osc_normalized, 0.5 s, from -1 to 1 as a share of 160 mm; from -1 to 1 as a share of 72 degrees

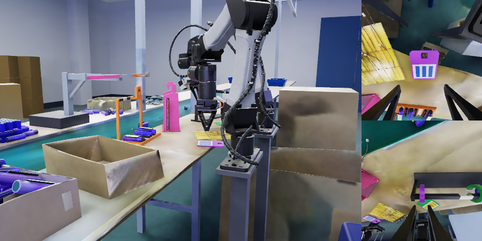R 317 -317 108, -7 3 -100, -29 -96 -1, 22. L 150 70 65, 0 -1 -100, -30 95 -1, 84. Camera -165 1025 258, 39 -90 -18, -92 -39 0

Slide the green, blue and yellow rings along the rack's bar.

[0.004, 0.001, 0.000, 0.001, -0.002, 0.003, 0.53, 0.000, 0.000, 0.000, 0.000, 0.000, 0.000, -0.82]
